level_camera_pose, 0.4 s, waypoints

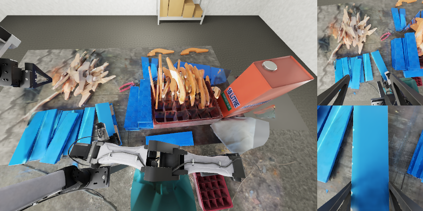R -258 634 86, -23 86 46, 92 4 39, 73. L -401 285 227, 2 87 49, 100 0 -3, 91. Camera 690, 4 90 43, 100 -4 0
R435659271477586546592504539073 L400571307502587549600500497091

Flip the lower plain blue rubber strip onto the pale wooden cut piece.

R439667272485586549592494539055 L400571307502587549600500497092
